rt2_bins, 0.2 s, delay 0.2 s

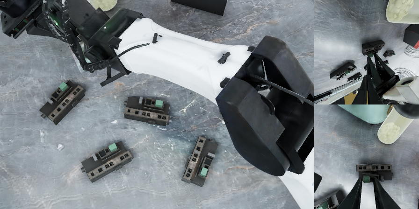R 387 118 48, 51 24 -83, 43 -90 1, 27. L 385 180 103, -10 -57 -82, 48 -75 46, 0. Camera -5 -1 701, 37 -1 -93, 0 -100 1

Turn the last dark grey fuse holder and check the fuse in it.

0 128 128 128 128 128 128 183 128 128 128 128 128 128 255
